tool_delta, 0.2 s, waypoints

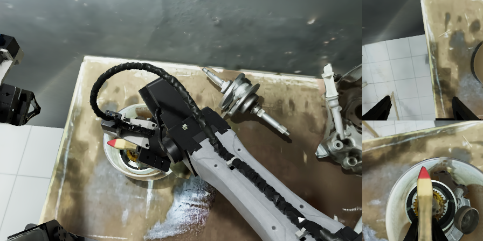R -83 589 166, -52 85 10, 26 4 97, 20. L -325 517 233, 6 96 28, 97 2 -25, 79. Camera 700, 0 93 36, 100 0 0

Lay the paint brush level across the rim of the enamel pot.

R524517493499510495480 L501503494498501500501
